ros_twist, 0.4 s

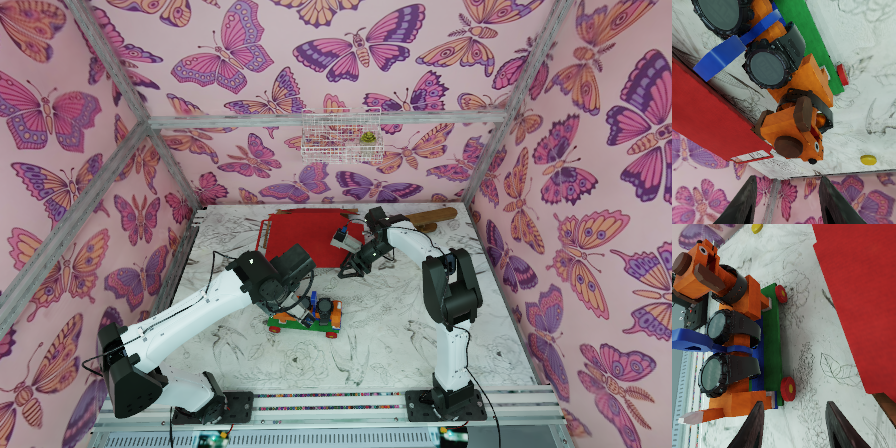R 342 -44 129, -19 75 -64, 87 -16 -46, 43. L 230 126 212, 37 10 -92, -73 65 -23, 45. Camera -107 -27 906, 63 0 -77, -1 -100 -1

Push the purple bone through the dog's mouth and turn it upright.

right_twist: {linear: {x: -0.013, y: -0.179, z: -0.032}, angular: {x: -0.48, y: 0.50, z: -0.98}}
right_gripper: {position: 0.043}
left_twist: {linear: {x: 0.003, y: -0.017, z: 0.028}, angular: {x: -0.71, y: 0.25, z: 0.91}}
left_gripper: {position: 0.046}
